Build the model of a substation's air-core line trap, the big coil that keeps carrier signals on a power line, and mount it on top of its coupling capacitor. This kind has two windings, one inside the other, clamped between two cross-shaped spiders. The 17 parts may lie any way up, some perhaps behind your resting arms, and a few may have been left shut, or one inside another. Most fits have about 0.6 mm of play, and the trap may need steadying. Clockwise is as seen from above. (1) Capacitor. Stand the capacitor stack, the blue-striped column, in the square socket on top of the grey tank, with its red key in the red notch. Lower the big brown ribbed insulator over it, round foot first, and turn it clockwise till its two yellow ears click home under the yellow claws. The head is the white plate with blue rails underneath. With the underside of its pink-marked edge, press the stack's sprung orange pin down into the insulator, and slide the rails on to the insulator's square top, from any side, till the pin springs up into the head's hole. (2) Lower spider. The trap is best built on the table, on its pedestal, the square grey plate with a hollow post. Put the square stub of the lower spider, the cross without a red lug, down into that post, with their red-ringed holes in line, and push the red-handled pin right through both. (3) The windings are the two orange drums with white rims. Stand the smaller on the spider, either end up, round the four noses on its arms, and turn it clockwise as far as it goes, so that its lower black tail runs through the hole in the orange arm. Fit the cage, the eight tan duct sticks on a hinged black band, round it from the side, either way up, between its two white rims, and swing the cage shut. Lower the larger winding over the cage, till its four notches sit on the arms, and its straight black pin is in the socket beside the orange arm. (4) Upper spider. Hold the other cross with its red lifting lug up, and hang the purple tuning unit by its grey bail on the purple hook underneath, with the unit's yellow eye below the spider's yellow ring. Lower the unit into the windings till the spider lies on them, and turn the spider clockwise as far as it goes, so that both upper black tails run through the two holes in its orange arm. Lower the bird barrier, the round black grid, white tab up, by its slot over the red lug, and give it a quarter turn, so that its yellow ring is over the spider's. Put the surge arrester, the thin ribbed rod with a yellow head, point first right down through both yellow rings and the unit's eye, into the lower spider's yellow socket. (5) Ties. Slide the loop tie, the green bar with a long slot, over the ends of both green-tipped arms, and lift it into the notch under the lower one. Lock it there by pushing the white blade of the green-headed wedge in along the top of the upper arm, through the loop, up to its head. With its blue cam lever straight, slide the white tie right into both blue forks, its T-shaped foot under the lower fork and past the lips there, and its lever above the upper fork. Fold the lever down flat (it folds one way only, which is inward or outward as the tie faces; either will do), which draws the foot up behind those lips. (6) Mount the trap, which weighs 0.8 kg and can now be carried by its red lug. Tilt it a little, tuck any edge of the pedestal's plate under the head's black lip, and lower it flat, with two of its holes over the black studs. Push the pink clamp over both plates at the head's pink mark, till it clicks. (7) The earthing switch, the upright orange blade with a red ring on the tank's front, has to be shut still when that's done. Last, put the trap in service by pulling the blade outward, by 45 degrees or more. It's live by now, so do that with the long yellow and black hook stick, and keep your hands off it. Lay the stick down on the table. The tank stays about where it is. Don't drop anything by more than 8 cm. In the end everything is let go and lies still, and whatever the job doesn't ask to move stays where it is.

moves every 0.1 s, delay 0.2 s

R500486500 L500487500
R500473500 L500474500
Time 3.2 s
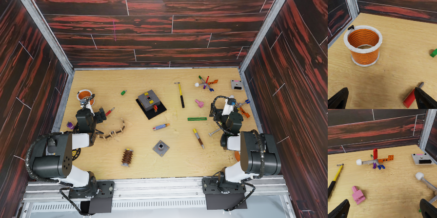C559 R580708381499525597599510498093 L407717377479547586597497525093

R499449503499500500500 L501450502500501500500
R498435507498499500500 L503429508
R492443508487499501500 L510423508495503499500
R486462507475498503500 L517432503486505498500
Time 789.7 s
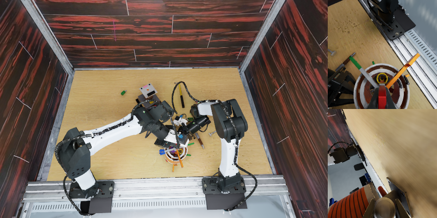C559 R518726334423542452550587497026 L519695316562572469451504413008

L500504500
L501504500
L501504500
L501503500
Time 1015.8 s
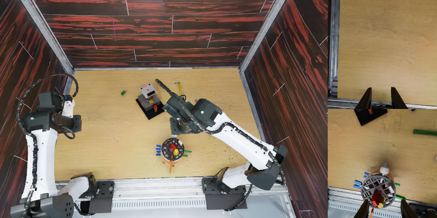C559 R519676331486595526599512512042 L410681336496593537599500511029

R505508525492527506500
R506509526493526506500
R506510526493526506500
R507511526493526505500
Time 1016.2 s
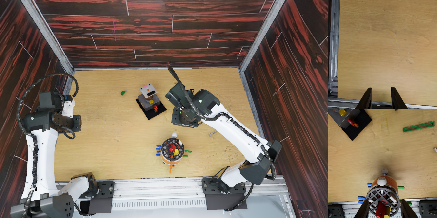C559 R522677340489596524597515483042 L410681336496593537599500511029

R506512528493527506500
R508514528493527506500
R510515528493527506500
R511516528493527506500
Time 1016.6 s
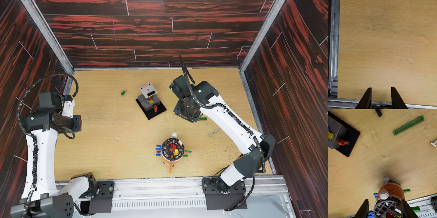C559 R526681348493598521588516456042 L410681336496593537599500511029

R510517528494526506500
R512519528494526505500
R513520527494526505500
R515522527494527505500
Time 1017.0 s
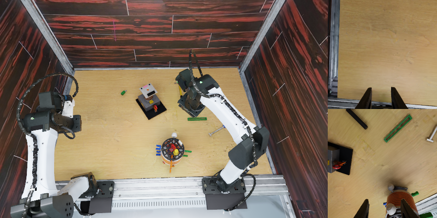C559 R532686356496599516572514432042 L410681336496593537599500511029

R516524526494527505500
R518526525493527504500
R518528524493527504500
R519532523492527504500
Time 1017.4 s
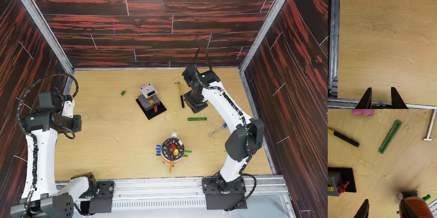C559 R539692364498599511551510414042 L410681336496593537599500511029

R520534520492526504500
R513525514494519503500
R512528510493517503500
R511531507492516502500
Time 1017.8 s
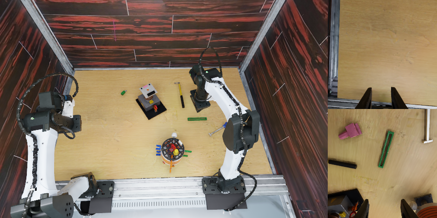C559 R546701371499600504526504404042 L410681336496593537599500511029

R511533505492515502500
R510536502491512501500
R506533498491509501500
R502529496492506502500
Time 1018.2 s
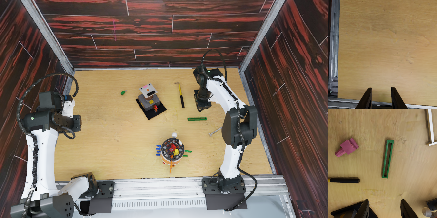C559 R550708374499600500511500401042 L410681336496593537599500511029

R502526495493505502500
R502523495493504501500
R501519496494504501500
R500518496495503501500
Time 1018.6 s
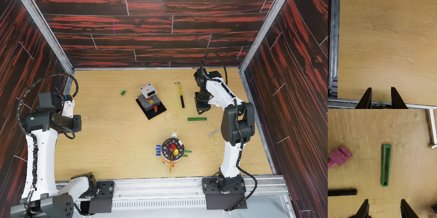C559 R552714374499600496506496400042 L410681336496593537599500511029

R499518495495502501500
R499519494495501501500
R498519494495501501500
R498519494495501501500
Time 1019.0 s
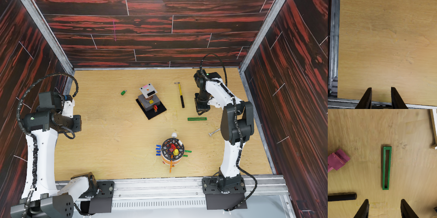C559 R552717375499600495504495400042 L410681336496593537599500511029

R498516494495501501500
R498513494496500501500
R498512494496500501500
R498511494495500501500
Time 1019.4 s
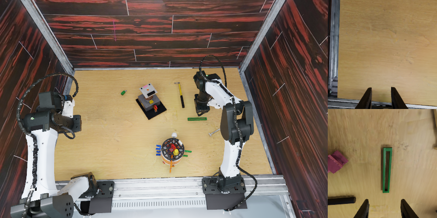C559 R552719375499600495504495400042 L410681336496593537599500511029

R498509494495500502500
R499509494495500501500
R498509494495500501500
R498509494495500501500
R498509494495500501500
R498509494495500501500
R498509494495500501500
R499507495496500501500
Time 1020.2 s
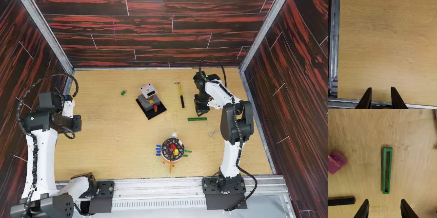C559 R552720374499600495504495400042 L410681336496593537599500511029

R499504495497500501500
R500501496
R500500496
R500500496
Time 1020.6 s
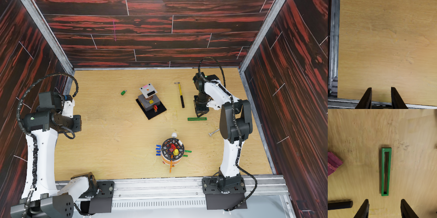C559 R551722374498600493504493400042 L410681336496593537599500511029

R501500496
R501501496
R501500496
R501500496
R501500496
R501501496
R501501496
R501500496
R501500497
R502511496502501499500
R503520495504501499500
R503519497505501499500
R501511506509501499500
R500505514511501500500
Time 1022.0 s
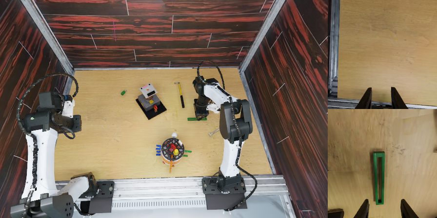C559 R552728370499599489503489401042 L410681336496593537599500511029

R501504512510501499500
R501500511509501499500
R501499510508501499500
R502499509507501499500
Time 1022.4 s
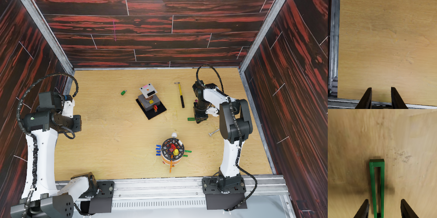C559 R552733370498600492503492400042 L410681336496593537599500511029

R503500508506501498500
R502500507505500498500
R502501506505500498500
R503502505504501498500
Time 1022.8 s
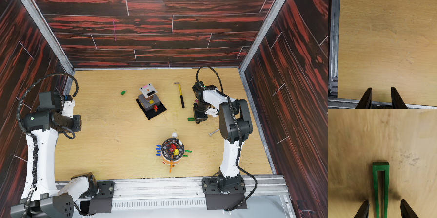C559 R552735371498600494502494400042 L410681336496593537599500511029

R503502505504501498500
R503502505504500498500
R503502504504500498500
R503502504503500498500
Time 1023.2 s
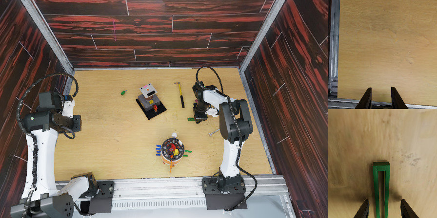C559 R552735371497600495502495400042 L410681336496593537599500511029

R503502504503500498500
R503502504503500498500
R503502504503500498500
R503502504503500498500
R503502504503500498500
R503502504503500498500
R503502504503500498460
R503502504503500498460
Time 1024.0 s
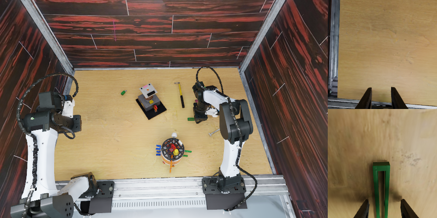C559 R552735371497600495502495400042 L410681336496593537599500511029

R503501500501500498481
R503501499500500498486
R503501499500500498486
R503501499500500498486
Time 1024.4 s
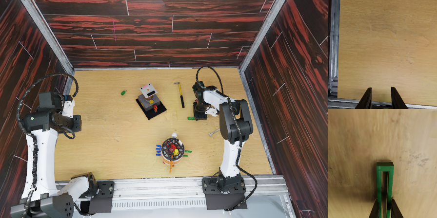C559 R552735373497600498502498400015 L410681336496593537599500511029

R503501499
R503501499
R503501499
R503501499
R503501499
R503501499
R502501499
R502501498
R501501498
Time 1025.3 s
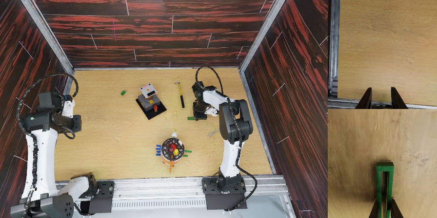C559 R552735373498600499503499400015 L410681336496593537599500511029

R501501498
R501501498
R501501498
R500497500 L504493505501504501513
R499493501 L509486510502508502513
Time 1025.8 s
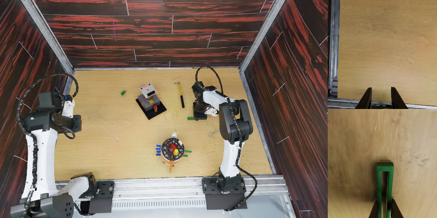C559 R552735373499600499503499400015 L410681336496593537599500511029

R499485501 L516479519505515503507
R500477501 L521473525508519504500
R499465504501501501490 L525473528509522505500
R498455506502501503490 L527474530510523505500
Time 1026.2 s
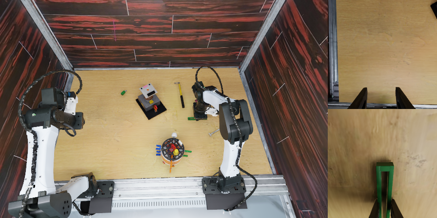C559 R552735372500600498503498400015 L413678340498592539600501502041

R492446508504500507490 L526476529511522505500
R487440509505499510490 L525477527511520505500
R484442508506499513490 L523478525511518504500
R479444507507498518490 L527477526511519504500
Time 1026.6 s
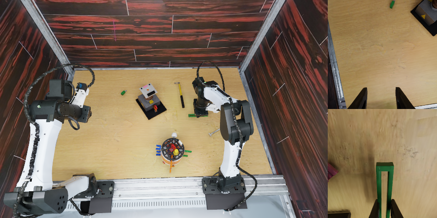C559 R552726374499600499503499400015 L421672347503589545598506480041

R475446506508496522490 L531476527512520504500
R477456505507496519490 L525479523511516503500
R474455507509495521490 L527478522512517502500
R472454508510494523490 L530476522513518503500
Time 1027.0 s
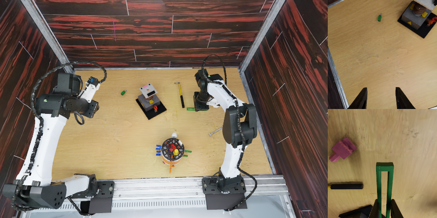C559 R548714377488599504503504400015 L430668354509586550592512463041

R475458508510494520490 L528477520511516502500
R475453510513493521490 L532476521512517502500
R473450511515492523490 L534476520513517502500
R476454510514493521490 L530478518512515501500
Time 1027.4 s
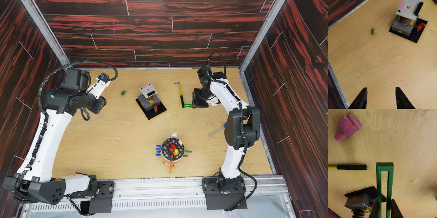C559 R543708377474596507504508400015 L438665358514583553584518449041

R475451512515492522490 L534476517513516501500
R474450511516491522490 L536475518513517501500
R476453511515491520490 L533476516513516500500
R476448511517491521490 L536475515513517500500
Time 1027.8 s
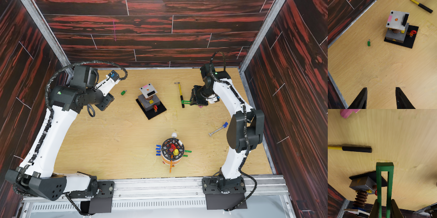C559 R538701378460591511506515401015 L447662362521580556575524438041

R476444510519490523490 L539475513514517500500
R478446510519491521490 L538474512513516499500
R478444508519490521490 L540474511514517499500
R477444505519489522490 L541473511514517499500
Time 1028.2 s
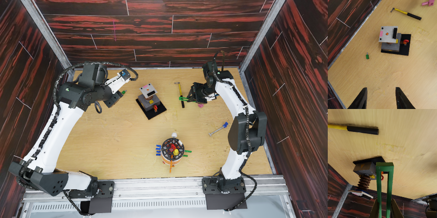C559 R534694380447583515508523403015 L458658365528576558563531429041

R479449503518489520490 L539474510514515499500
R481446502519488520490 L543474507514516498500
R481443500520487521490 L543474505515517498500
R482445499519488520490 L540473505514516498500
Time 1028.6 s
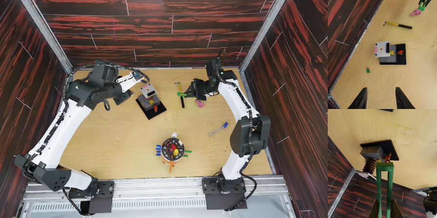C559 R530686381435574520509533406015 L469655366536572559550538422041

R483443497520488520490 L543472504515516497500
R484442495520487519490 L545472503515516497500
R486443495519487518490 L544473501514516497500
R487444494519488517490 L546472500515516496500
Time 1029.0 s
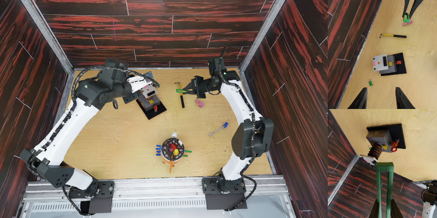C559 R527678380425563521510543410015 L481652366545568558537545419041

R488445494519488516490 L543473499515515496500
R489444494519489515490 L542473497514514496500
R492450495517490513490 L530475500511510495500
R493452496516492512490 L526476502511508495500
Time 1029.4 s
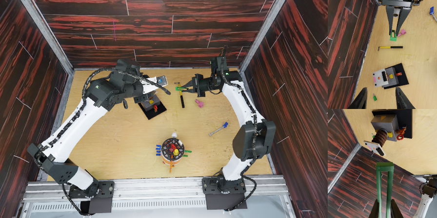C559 R524672379418554520511549414015 L494649365553564556524553418041

R494453496516493510490 L522478501510507495500
R494454496515493510490 L524479500509508495500
R494454495515493509490 L523479500509507495500
R495455496514493509490 L519479502508506495500
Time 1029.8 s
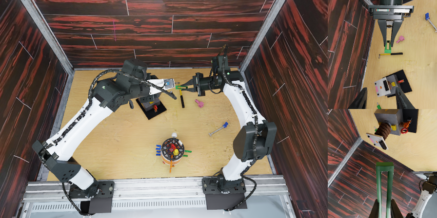C559 R524669379415550519511552415015 L500648364557561555517557420041

R495458495514494508490 L515480502507505495500
R496461495513494508490 L515480502507504494500
R496465494512494507490 L515482502507504494500
R496465494512494507490 L517483501507504494500
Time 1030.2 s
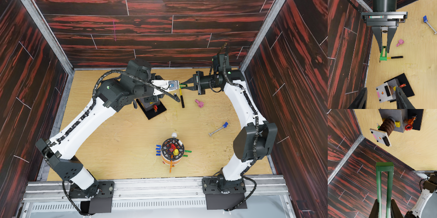C559 R523666379415548520511554417015 L504647364559559555514559421041

R496465494512494507490 L517485502506504495500
R496465494511494507490 L514486503505504495500
R496465494511495507490 L511486504505503496500
R497469494510495507490 L508483504505502495500
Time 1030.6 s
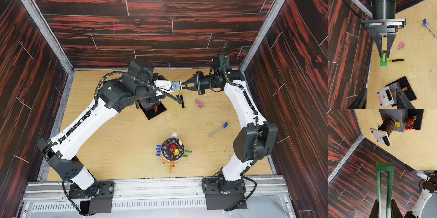C559 R523666379414547520511555417015 L507646363561558554512561422041

R497474495508496506490 L507481503505502494500
R497477496508496506490 L507481503505502494500
R497479497507496505490 L507481502505502494500
R497479497507496505490 L507482502505502495500
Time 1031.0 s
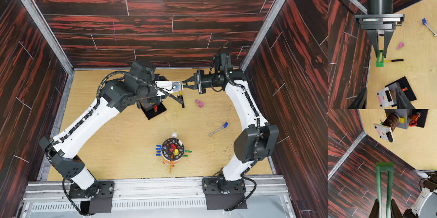C559 R523663378413545520511558419015 L508647363561558554511561422041

R497479497507496505490 L506482502505502495500
R497479497507496505490 L506482502505502495500
R497479497507496505490 L506482502505502495500
R497481497507496505490 L506482502505502494500
R498485497506497504490 L506482502504502494500
R499490499504498502490 L506482502504502494500
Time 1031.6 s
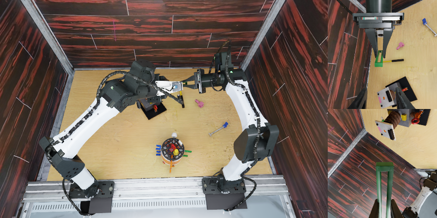C559 R523661378412543520511560421015 L508647364561558554511561422041

R499494500 L506483502504501495500
R499496501 L506483502504501495500
R499499500 L506483502504501495500
L506483502504501495500
